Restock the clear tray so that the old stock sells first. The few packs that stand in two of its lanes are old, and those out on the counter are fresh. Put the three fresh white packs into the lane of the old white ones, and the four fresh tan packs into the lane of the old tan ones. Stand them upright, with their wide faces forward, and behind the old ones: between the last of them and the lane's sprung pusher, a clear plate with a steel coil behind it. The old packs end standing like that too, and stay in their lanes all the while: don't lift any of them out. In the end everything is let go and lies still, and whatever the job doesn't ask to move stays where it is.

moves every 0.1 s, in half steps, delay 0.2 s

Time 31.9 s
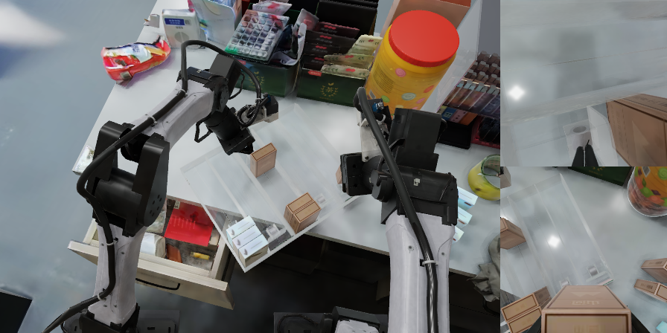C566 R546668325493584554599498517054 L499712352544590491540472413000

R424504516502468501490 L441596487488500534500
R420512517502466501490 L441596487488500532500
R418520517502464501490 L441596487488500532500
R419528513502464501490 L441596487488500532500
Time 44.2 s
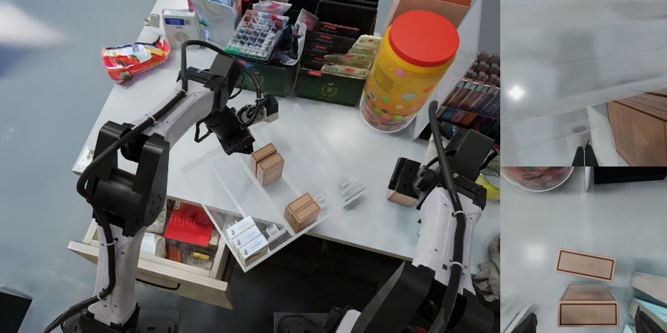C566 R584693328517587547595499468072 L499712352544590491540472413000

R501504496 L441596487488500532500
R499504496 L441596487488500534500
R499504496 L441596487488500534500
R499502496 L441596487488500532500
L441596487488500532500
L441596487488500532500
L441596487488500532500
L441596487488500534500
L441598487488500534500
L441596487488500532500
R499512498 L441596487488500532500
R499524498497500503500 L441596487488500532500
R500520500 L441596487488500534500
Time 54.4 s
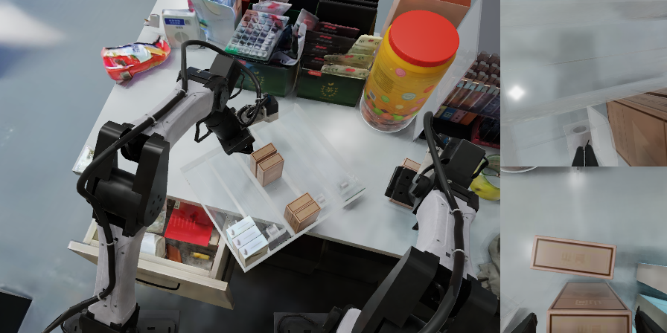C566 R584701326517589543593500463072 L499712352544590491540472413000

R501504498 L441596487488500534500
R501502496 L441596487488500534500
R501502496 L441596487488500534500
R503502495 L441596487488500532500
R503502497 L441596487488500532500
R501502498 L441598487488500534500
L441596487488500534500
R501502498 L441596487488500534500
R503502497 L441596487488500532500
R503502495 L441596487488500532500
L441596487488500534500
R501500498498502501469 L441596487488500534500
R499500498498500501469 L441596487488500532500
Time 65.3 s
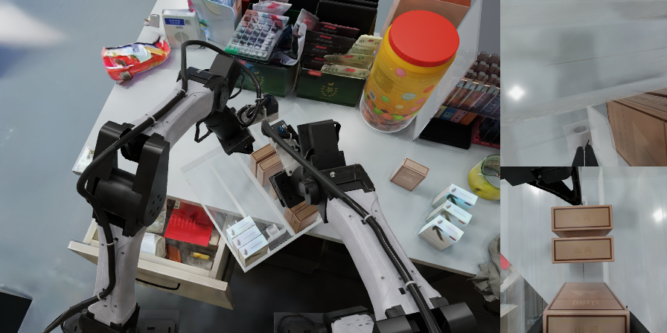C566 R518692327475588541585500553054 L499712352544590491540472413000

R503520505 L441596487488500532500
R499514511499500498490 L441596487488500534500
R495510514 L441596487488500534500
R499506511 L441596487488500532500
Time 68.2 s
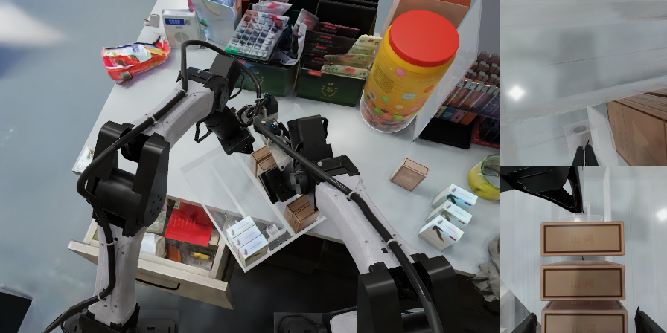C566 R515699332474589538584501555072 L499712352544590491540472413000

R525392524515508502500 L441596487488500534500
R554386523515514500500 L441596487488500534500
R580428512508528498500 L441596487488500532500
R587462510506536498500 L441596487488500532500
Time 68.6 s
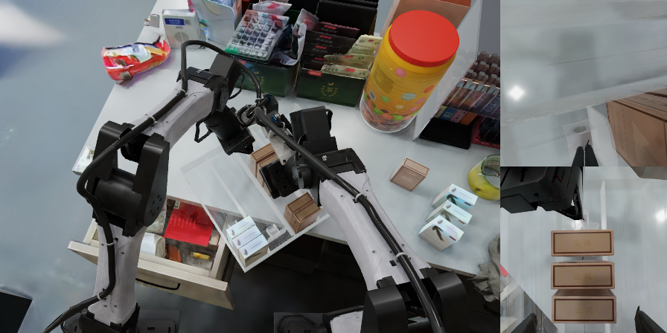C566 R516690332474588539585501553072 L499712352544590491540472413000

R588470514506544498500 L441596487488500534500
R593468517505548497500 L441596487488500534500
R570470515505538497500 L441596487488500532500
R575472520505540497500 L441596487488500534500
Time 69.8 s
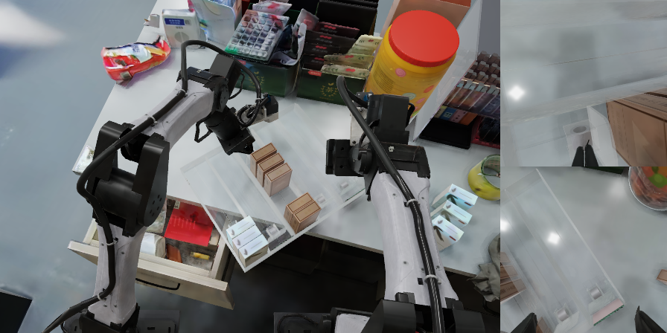C566 R549683336498588548600502501072 L499712352544590491540472413000

R580488514503540495500 L441596487488500534500
R588488514503544495500 L441596487488500534500
R578488513503538495500 L441596487488500532500
R582492512502542493500 L441596487488500534500
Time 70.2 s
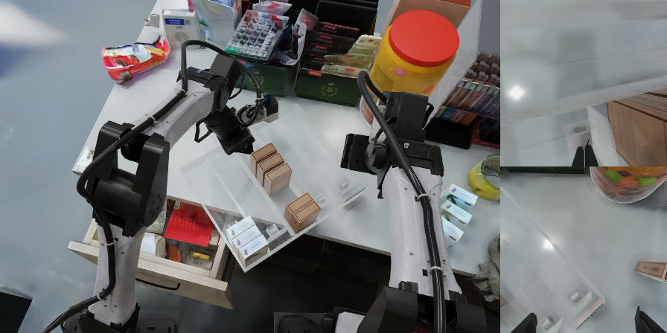C566 R561683337508588547598502480072 L499712352544590491540472413000

R590492512502546493500 L441596487488500534500
R579492510502540493500 L441596487488500534500
R583498507501532496500 L441596487488500534500
R583502509501524496500 L441596487488500532500
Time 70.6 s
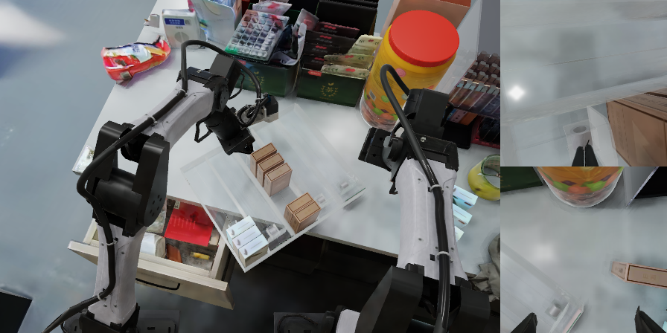C566 R569684338515588545593502464072 L499712352544590491540472413000

R585504511501522496500 L441596487488500534500
R562502509501516496500 L441596487488500534500
R543506505499508496500 L441596487488500534500
R534510504 L441596487488500534500
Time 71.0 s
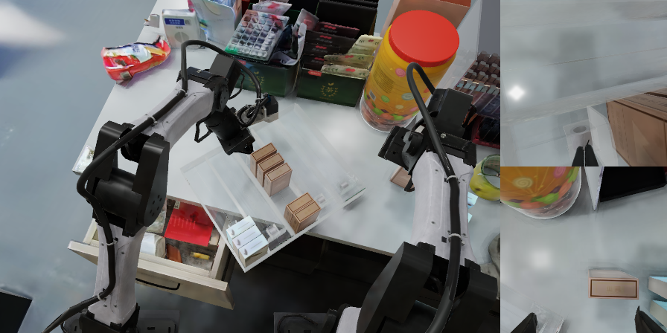C566 R580687338520589542588502452072 L499712352544590491540472413000

R530516503497502497500 L441596487488500532500
R524520498 L441596487488500532500
R519522495493498498500 L441596487488500534500
R519524493494498500500 L441596487488500534500
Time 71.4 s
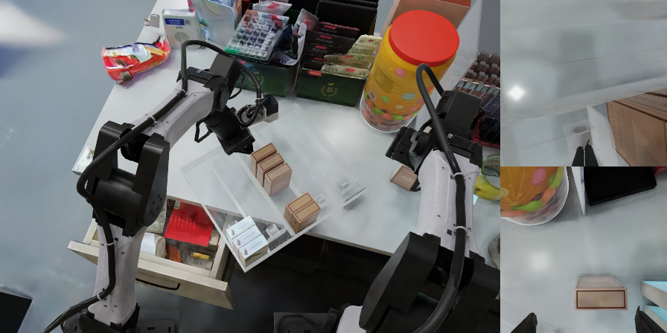C566 R584688338522588541587502450072 L499712352544590491540472413000

R516526492494498500500 L441596487488500534500
R514528492494498500500 L441596487488500534500
R512528491494498500500 L441596487488500532500
R510524491494498500500 L441596487488500532500
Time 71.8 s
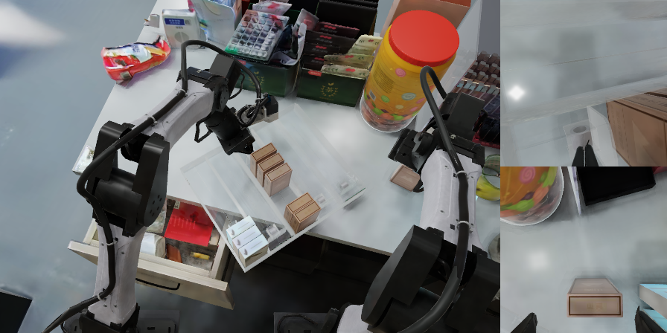C566 R585690338522589540587501451072 L499712352544590491540472413000

R509518494 L441596487488500534500
R509514494 L441596487488500534500
R509512494 L441596487488500532500
R509512494 L441598487488500534500
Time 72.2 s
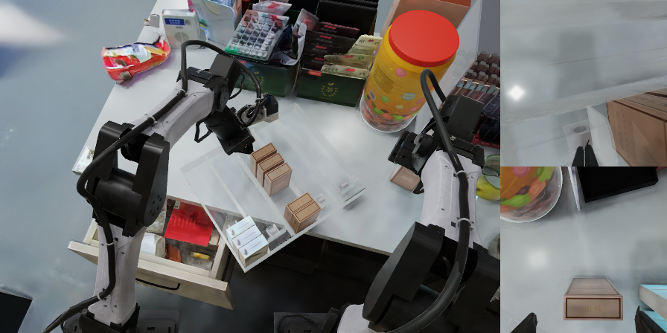C566 R586692338521589540587501451072 L499712352544590491540472413000

R509512494 L441596487488500534500
R509512494 L441596487488500534500
R509512494 L441596487488500534500
R507510496 L441596487488500532500
R505508497 L441596487488500534500
R503504497 L441596487488500534500
R504502499 L441596487488500534500
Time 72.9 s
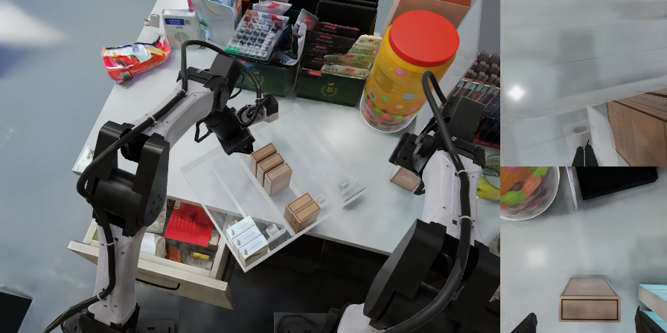C566 R586693338521590539588500452072 L499712352544590491540472413000

L441596487488500532500
L441596487488500532500
L441596487488500534500
L441596487488500534500
R503512497498502501500 L441596487488500534500
R503522497 L441596487488500534500
R501522496 L441596487488500532500
R500522494494500502500 L441596487488500534500
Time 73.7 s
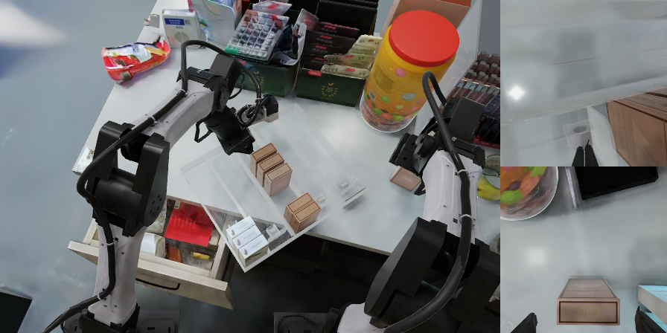C566 R587695338521590539587500451072 L499712352544590491540472413000

R501520496 L441596487488500534500
R501520498496500501500 L441596487488500534500
R499514496 L441596487488500534500
R499514496 L441596487488500532500
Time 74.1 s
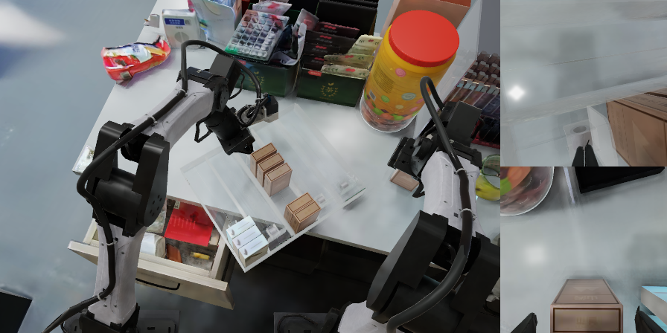C566 R587698337520591537587500452072 L499712352544590491540472413000

R499514498496500501500 L441596487488500532500
R499518496 L441596487488500534500
R499518496 L441596487488500534500
R499510498 L441596487488500534500
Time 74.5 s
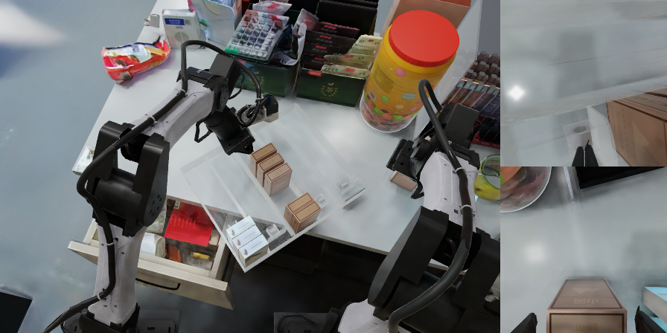C566 R587700337520591536587500452072 L499712352544590491540472413000

R499506498 L441596487488500534500
L441596487488500534500
L441596487488500532500
L441596487488500534500
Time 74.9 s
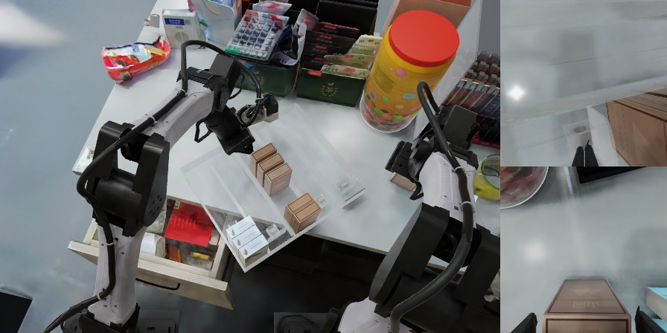C566 R587702337519592535588500452072 L499712352544590491540472413000

L441596487488500534500
L441596487488500534500
L441596487488500534500
L441596487488500532500
L441596487488500534500
R500498500500500500469 L441598487488500534500
R500498500500500500469 L441596487488500534500
R500498500500500500485 L441596487488500534500
R500498500500500500489 L441596487488500532500
R500498500500500500489 L441596487488500534500
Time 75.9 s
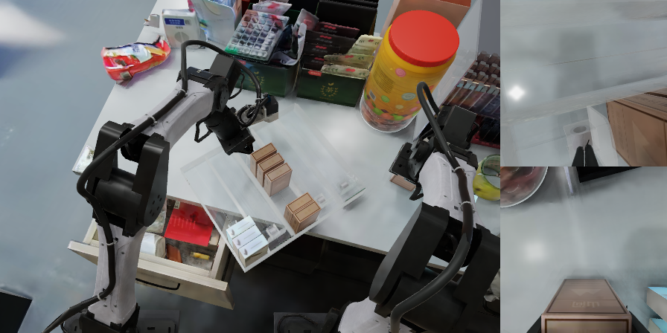C566 R587702337519592535588500452054 L499712352544590491540472413000

R500498500500500500489 L441596487488500534500
R507452511507502496490 L441596487488500532500
R514406521514502492490 L441596487488500534500
R501362518516502492490 L441596487488500534500
R489326515520500491490 L441596487488500534500
R489358515520500491490 L441596487488500534500
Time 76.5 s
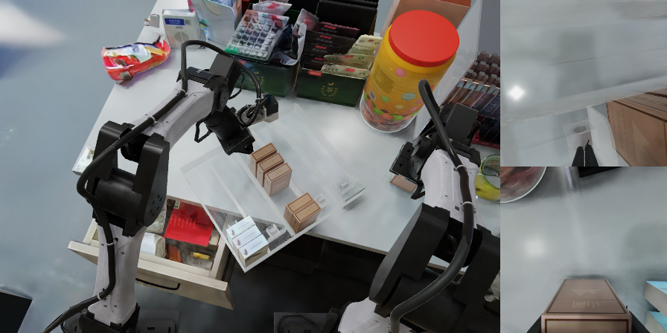C566 R586699336518593533588500452054 L499712352544590491540472413000

R469390508518484491490 L441596487488500532500
R440420493509468496490 L441596487488500532500
R419434484507458496490 L441596487488500534500
R413436485512454497490 L441596487488500534500
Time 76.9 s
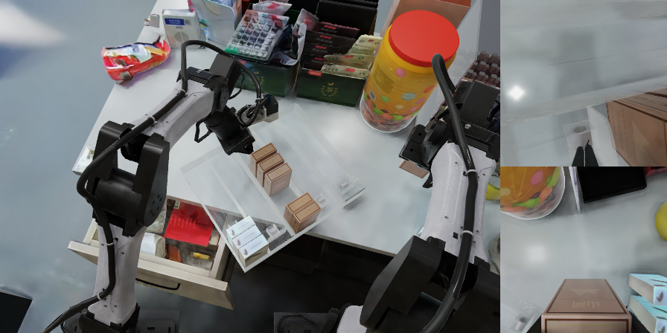C566 R584682335519591537589500454054 L499712352544590491540472413000

R422450485510458499490 L441596487488500532500
R416466481506458500490 L441596487488500532500
R412470482506456500490 L441596487488500534500
R419470484506460500490 L441596487488500534500
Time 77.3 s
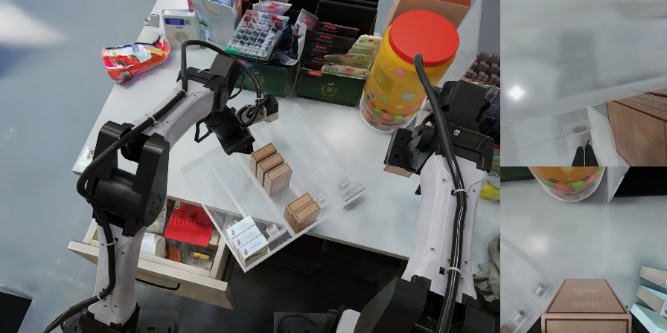C566 R573675332513590541596499473054 L499712352544590491540472413000

R417466484508460500490 L441598487488500534500
R411470482508458500490 L441596487488500534500
R419474482509462502490 L441596487488500534500
R416476481511462501490 L441596487488500534500
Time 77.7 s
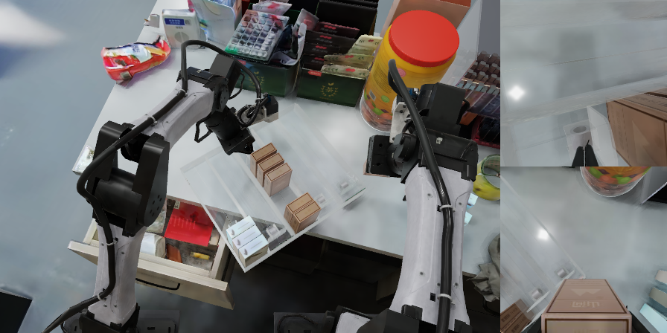C566 R561672329505590543600498493054 L499712352544590491540472413000

R412478480511458501490 L441596487488500534500
R418480480509462502490 L441596487488500534500
R417482482509462502490 L441596487488500534500
R412486482509460502490 L441596487488500532500
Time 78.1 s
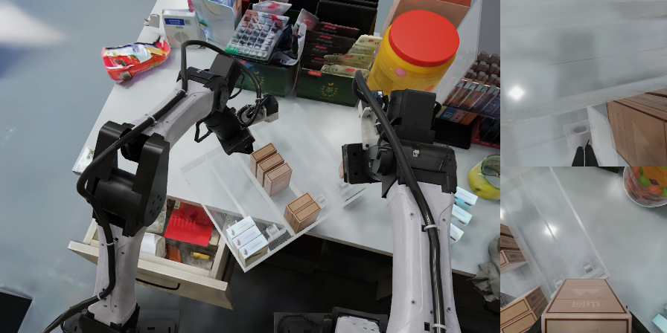C566 R548670327496589546599497513054 L499712352544590491540472413000

R421488483509464502490 L441596487488500534500
R421490481509464502490 L441596487488500534500
R416496481509462502490 L441596487488500534500
R423496481509464504490 L441596487488500532500
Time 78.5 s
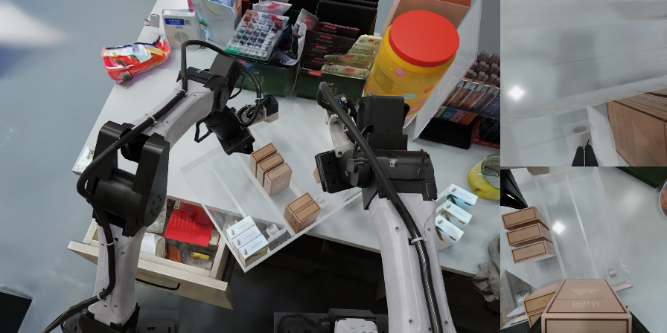C566 R536670325488588546595496532054 L499712352544590491540472413000

R431516483511470503490 L441596487488500534500
R440532485514476505490 L441596487488500534500
R452536482509480504490 L441596487488500534500
R471536485503488503490 L441596487488500534500
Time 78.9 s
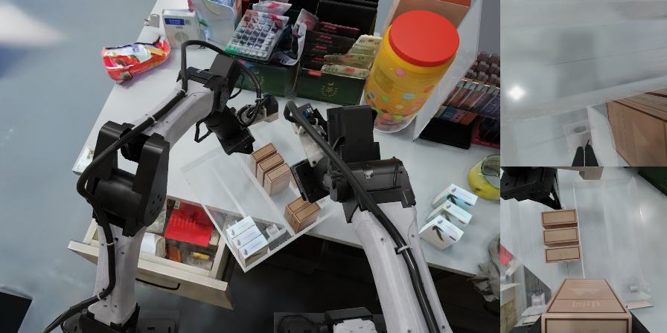C566 R525673324480586547588494548054 L499712352544590491540472413000

R481530492501494504490 L441596487488500534500
R486528495499496502490 L441596487488500534500
R487524497 L441596487488500534500
R489522499499496502490 L441596487488500534500
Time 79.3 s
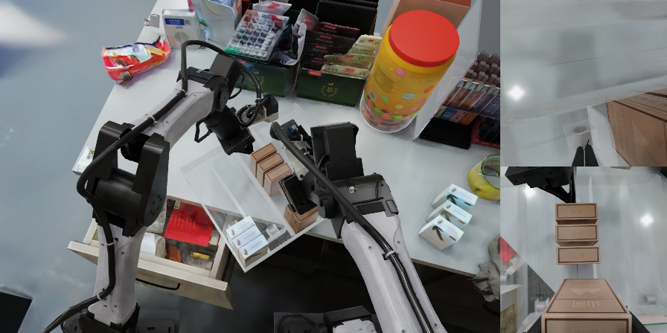C566 R522681322478586546585494552054 L499712352544590491540472413000

R489520497 L441596487488500532500
R489516497497496503490 L441596487488500534500
R489514499 L441596487488500534500
R489514499 L441596487488500534500
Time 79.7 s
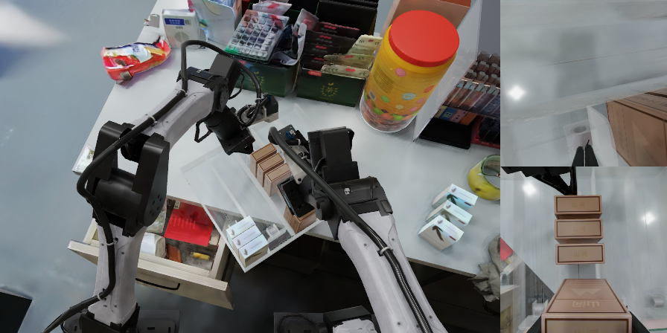C566 R521685322478587545585494553054 L499712352544590491540472413000

R489514497499496502490 L441596487488500534500
R489508497 L441596487488500534500
R489504499 L441596487488500532500
R489500499 L441596487488500534500
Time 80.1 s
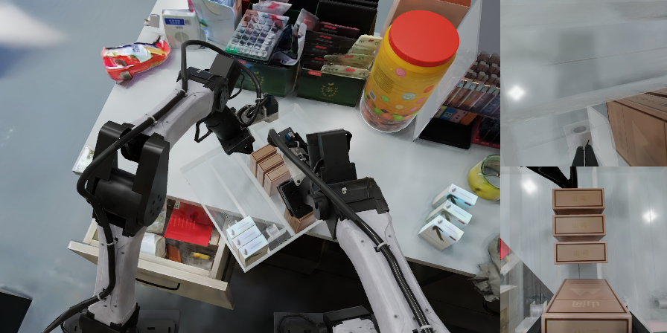C566 R522687322478587543585495553054 L499712352544590491540472413000

R489498499 L441596487488500534500
R489498499 L441596487488500534500
R489496499 L441596487488500534500
R489496499 L441598487488500534500
R489496499 L441596487488500534500
R489496499 L441596487488500534500
R489496499 L441596487488500534500
R489496499 L441596487488500534500
R491498498 L441596487488500534500
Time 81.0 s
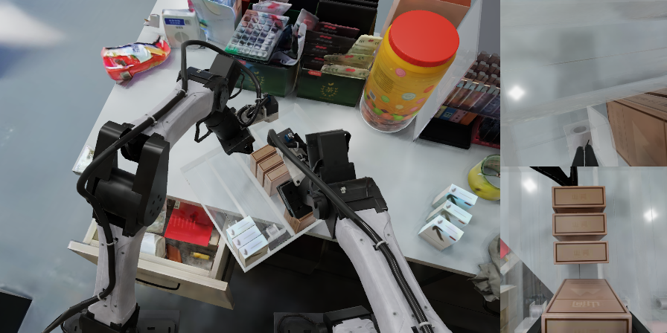C566 R521688322478588543585495553054 L499712352544590491540472413000

R496498499 L441596487488500532500
R498498499 L441596487488500534500
L441596487488500534500
L441596487488500534500
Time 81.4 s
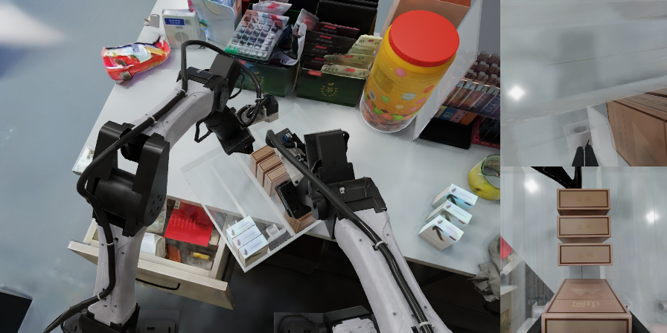C566 R520688322477587543584496554054 L499712352544590491540472413000

L441596487488500534500
L441596487488500532500
L441596487488500534500
L441596487488500534500
R498504501498500501490 L441596487488500534500
R498508501496500499490 L441596487488500534500
R498510501 L441596487488500532500
R498514501494500500490 L441596487488500534500
R500518500491500498490 L441596487488500534500
R500518500491500498490 L441596487488500534500
R500518500491500498490 L441596487488500534500
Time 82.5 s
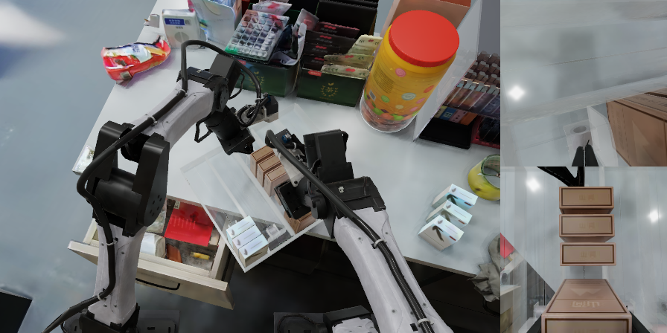C566 R520689322477588541584497555054 L499712352544590491540472413000

R500518500491500498490 L441596487488500532500
R500514500494500500490 L441596487488500534500
R500516500493500498490 L441596487488500534500
R500518500491500498490 L441596487488500534500
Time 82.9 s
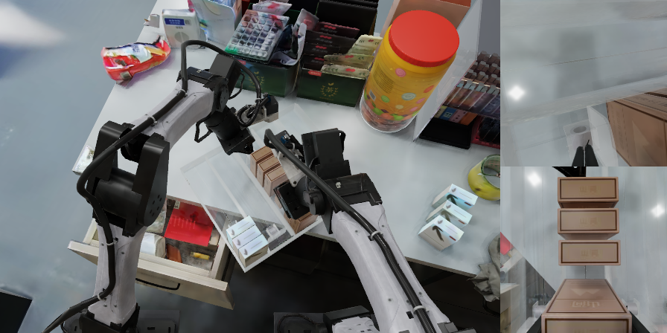C566 R520691322477589538584498555054 L499712352544590491540472413000

R500516500493500498490 L441596487488500534500
R500516500493500498490 L441596487488500534500
R500518500493500498490 L441596487488500534500
R500518500493500498490 L441596487488500534500
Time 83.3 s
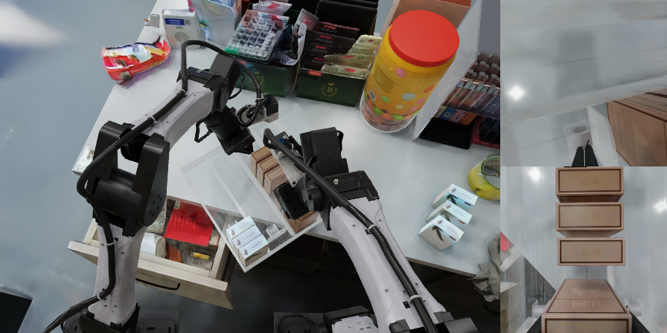C566 R520693321477591536584499555054 L499712352544590491540472413000

R499516504 L441596487488500534500
R496514509 L441596487488500534500
R496514509 L441596487488500534500
R494512510 L441596487488500534500
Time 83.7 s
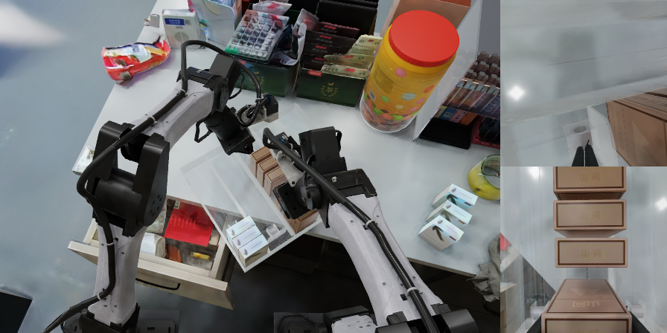C566 R520695322478591534584500555054 L499712352544590491540472413000

R493512514500500500490 L441596487488500532500
R495510514 L441596487488500532500
R495512512 L441596487488500534500
R494514510498500499490 L441596487488500534500
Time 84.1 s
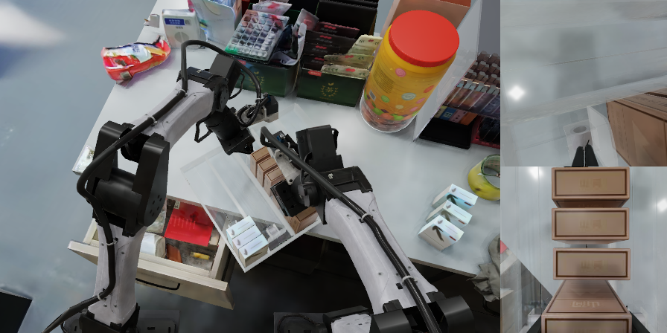C566 R519696324477591535583500555054 L499712352544590491540472413000

R494512510 L441598487488500534500
R497516505 L441596487488500534500
R499518504493500498490 L441596487488500534500
R500518500493502498490 L441596487488500532500
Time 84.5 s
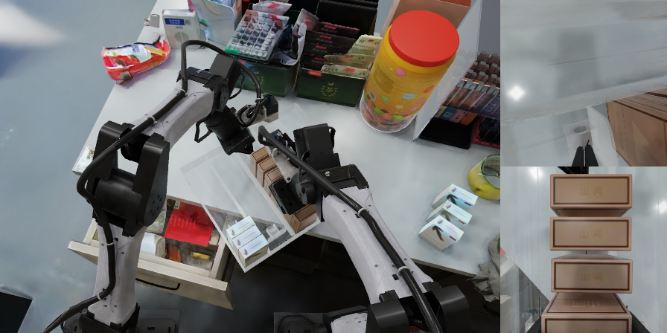C566 R518698325477591535583499556054 L499712352544590491540472413000

R501520498491502498490 L441596487488500534500
R501518498493502498490 L441596487488500534500
R501516498493502498490 L441596487488500534500
R501520498491502498490 L441596487488500534500
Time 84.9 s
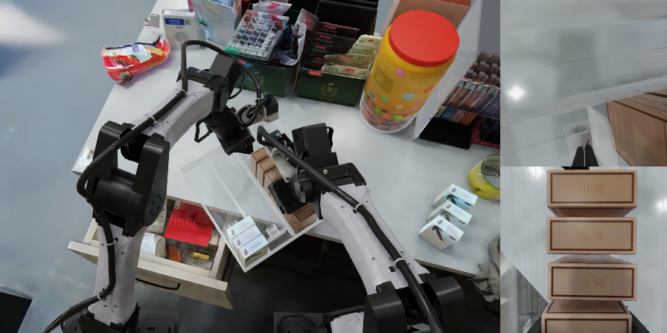C566 R518700325477592533583500556054 L499712352544590491540472413000

R501526496489502497490 L441596487488500534500
R500500500500500500490 L441596487488500534500
L441596487488500534500
L441596487488500534500
L441596487488500534500
R499502498500500500520 L441596487488500534500
R499500498500500500520 L441596487488500534500
R500500500500500500513 L441596487488500534500
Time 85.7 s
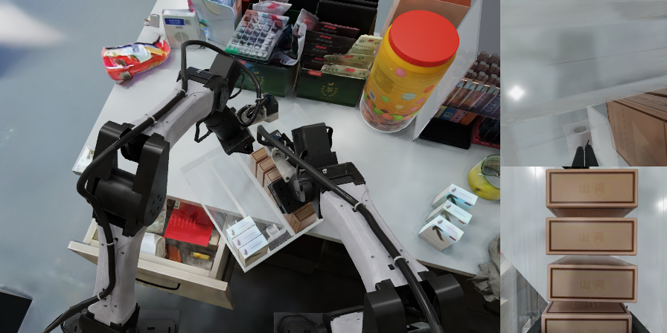C566 R518700325477592533583500556057 L499712352544590491540472413000

L441596487488500534500
R498468509504500501500 L441596487488500534500
R496440518511500501500 L441596487488500534500
R495420528518500504500 L441596487488500534500
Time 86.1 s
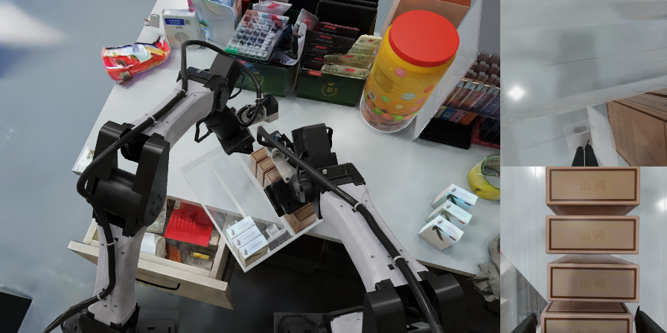C566 R518700325477592532583500556072 L499712352544590491540472413000

R514406544515504502500 L445596479488500534500
R534412545506508500500 L451596469488500534500
R531438539504506499500 L450596468488500534500
R542466549504508499500 L451596463488500534500
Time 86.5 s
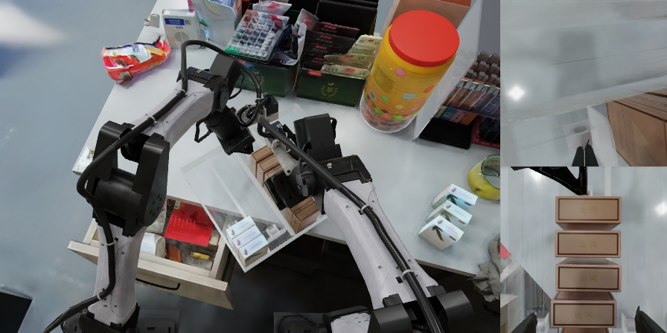C566 R518691327477591535583499556072 L499712352544590492540472413000

R552488555499510498500 L454596458486500535500
R564492562499512498500 L455594454486498535500
R565496566501512498500 L455594454487498537500
R566500563501512498500 L455594454487498537500
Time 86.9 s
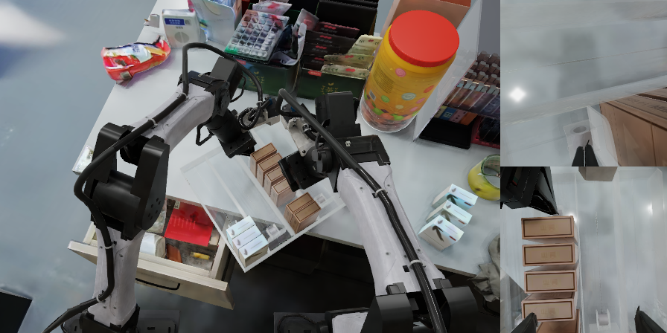C566 R526686334479590538586498551072 L500712350544589492539473412000

R566504563503512497500 L455594454485498537500
R567512565503512497500 L453594454487498537500
R568520563503512495500 L453592454487498538500
R567524559501514496500 L452592457489496538500
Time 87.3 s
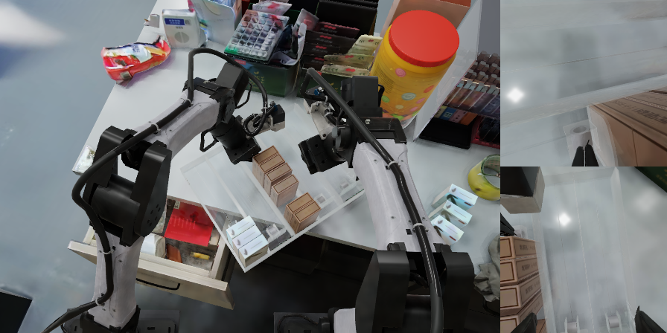C566 R537688344484591539590497544072 L503712346544589492539472412000

R560540546497514497500 L451592455487496538500
R555554537495516497500 L450590457489496538500
R551562528493516498500 L450590457489496538500
R542558520493512498500 L451588455490496540500
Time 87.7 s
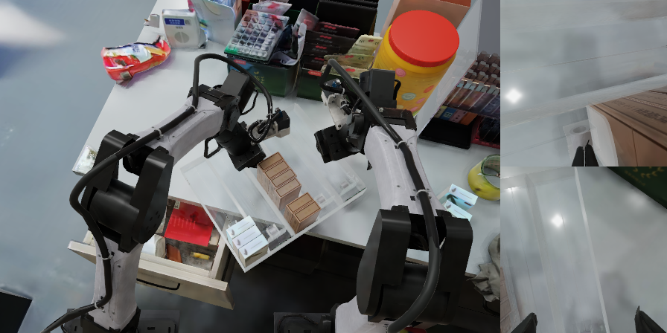C566 R546695351487591539592497538072 L506712342545589491538472412000

R534554510493510498500 L452590451490496540500
R526554504494508500500 L452588451490496540500
R523560500492506500500 L454588450490496540500
R520558497490504501500 L454588452487496538500
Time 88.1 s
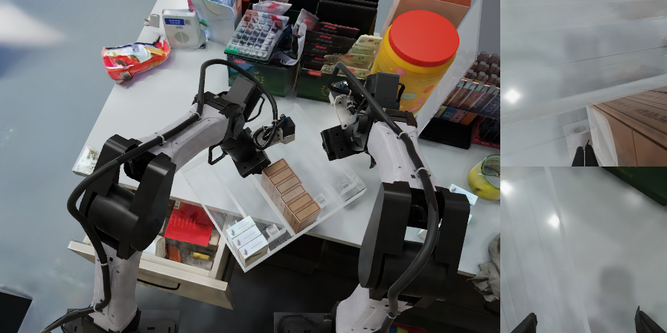C566 R549701354488591540594497535072 L507712339544589492538473412000

R515554496492502500500 L453588454485496537500
R510546497494502500500 L467564467488498526500
R505542497494500500500 L478538481494500516500
R503540495494500500500 L490516494500500506500
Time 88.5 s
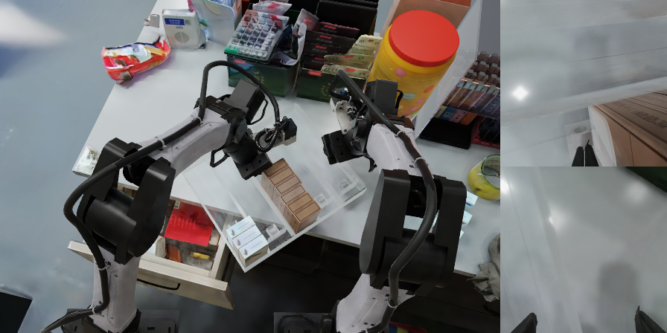C566 R551708355488592538594498534072 L507712339542591496540478411000

R501538496494500500500 L502496506504500499500
R500534494492500500500 L505470511508500498500
R502530493492500500500 L507442519514500496500
R504526493492502500500 L511416528517500494500
